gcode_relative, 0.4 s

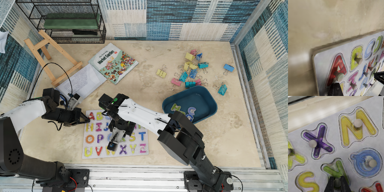R 178 70 26, -34 12 -93, 31 95 1, 8. L 249 244 18, 3 -64 -77, 6 -76 64, 0. Camera 47 -41 791, 40 2 -92, 2 -100 -1

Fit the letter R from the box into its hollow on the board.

T1 G91 G1 X0.1 Y0.3 Z0.3 A0.0 B0.1 C0.1 S1.1
T2 G91 G1 X0.5 Y0.2 Z0.0 A0.0 B-0.2 C0.0 S0.0
